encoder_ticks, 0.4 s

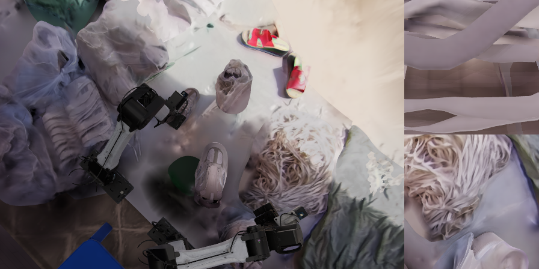R joints -34 83 72 -52 -9 -18, 303 -354 431, 46 -12 -88, -25 -97 0, 94. L joints 3 142 56 7 -2 -4, 354 205 57, 20 5 -98, 12 -99 -2, 72. Camera 178 -137 1647, 13 12 -98, 70 -72 0
1657,2989,2864,1454,1944,1847,94,2082,3659,2688,2127,2025,2002,72

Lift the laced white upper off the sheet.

1657,2989,2864,1454,1944,1847,95,2086,3658,2695,2132,2014,2003,32
